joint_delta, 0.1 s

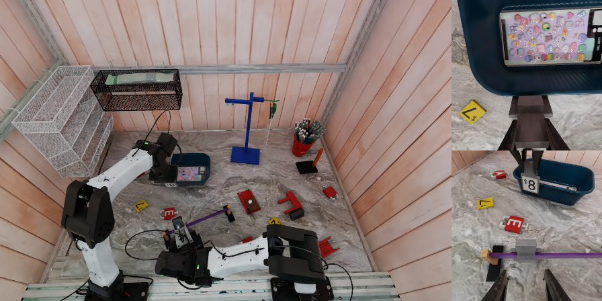R joints 85 104 59 -8 50 45, 166 91 111, 80 31 -52, 37 -93 1, 38. L joints -22 109 90 -59 -5 -21, 381 168 114, 21 1 -98, -1 -100 -1, 28. Camera -114 -51 893, 64 -2 -77, -3 -100 0

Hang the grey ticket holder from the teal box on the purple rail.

R500500500500500500501 L495467531454499499495
